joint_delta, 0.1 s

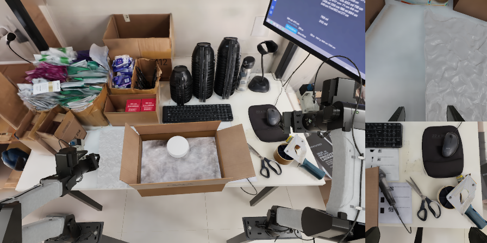R joints -13 77 99 -84 -7 -12, 276 -426 320, 49 1 -87, 0 -100 -1, 92. L joints -3 72 18 9 3 -17, 300 357 42, 71 -9 -70, 13 -96 25, 44. Camera -96 -46 911, 55 0 -83, -3 -100 -1

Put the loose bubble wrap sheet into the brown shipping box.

L497507496512499498499
